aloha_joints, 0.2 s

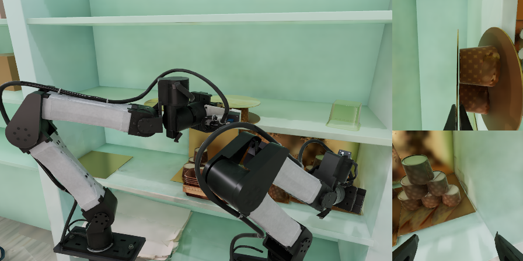R joints -43 47 10 13 -14 -7, 240 -397 120, 82 -42 -39, -46 -89 1, 90. L joints -68 60 47 13 -41 90, 230 -45 355, 89 -45 0, 0 1 -100, 3. Camera -522 -154 553, 92 21 -34, 23 -97 0
[-1.193, 1.055, 0.820, 0.218, -0.713, 1.577, 0.03, -0.751, 0.825, 0.178, 0.221, -0.243, -0.114, 0.98]

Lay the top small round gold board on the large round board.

[-1.205, 1.034, 0.882, 0.184, -0.725, 1.578, 0.00, -0.751, 0.825, 0.178, 0.221, -0.243, -0.114, 0.99]
